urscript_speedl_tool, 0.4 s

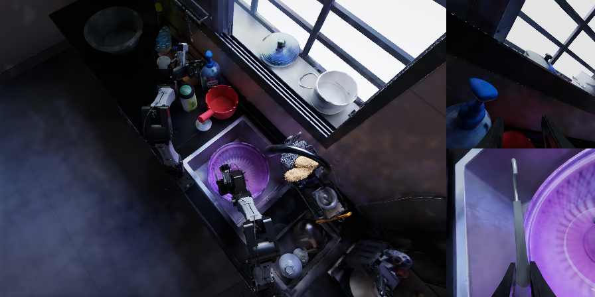R -21 1110 211, -57 71 41, 81 42 41, 17. L -98 806 714, 87 0 50, 42 -54 -73, 41. Camera 1101, 0 94 34, 100 0 0

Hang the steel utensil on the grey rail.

speedl(in_tool([0.020, -0.015, -0.046, 0.15, 0.12, 0.22]), a=5) # right
rq_move(223) # right
speedl(in_tool([-0.068, 0.095, -0.004, -0.07, -0.16, -0.22]), a=5) # left
rq_move(140) # left
